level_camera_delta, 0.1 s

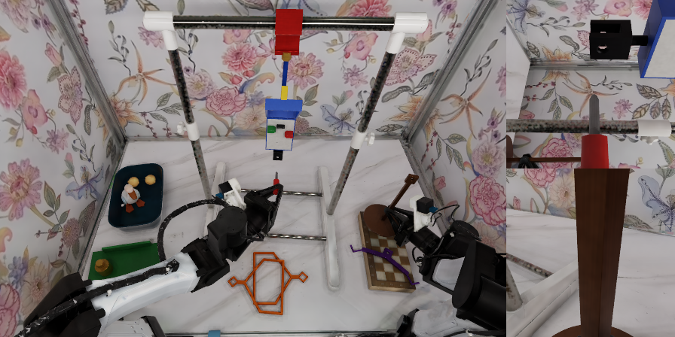R 388 754 461, -51 13 85, 86 7 50, 12. L 55 591 419, 59 2 81, 1 -100 2, 13. Camera 887, 0 77 64, 100 0 0

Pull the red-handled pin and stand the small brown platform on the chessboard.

R511517503503493495488 L500500500500500500487
